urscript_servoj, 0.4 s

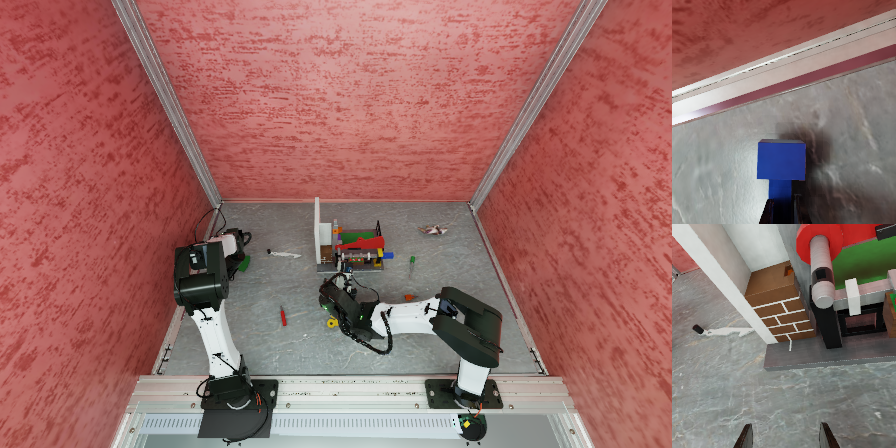R joints 65 107 55 16 41 48, 295 61 102, 85 27 -45, 12 -93 -35, 38. L joints 11 119 74 -51 -39 -62, 319 474 22, -19 61 -77, 91 -19 -38, 11. Camera -126 56 892, 64 -1 -77, 0 -100 1
servoj([1.1302, 1.8635, 0.9592, 0.2733, 0.7101, 0.8458]) # right
rq_move(152) # right
servoj([0.1890, 2.0797, 1.2956, -0.8823, -0.6836, -1.0876]) # left
rq_move(225) # left

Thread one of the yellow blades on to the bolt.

servoj([1.1000, 1.8594, 1.0667, -0.0418, 0.5646, 0.5666]) # right
rq_move(138) # right
rq_move(255) # left
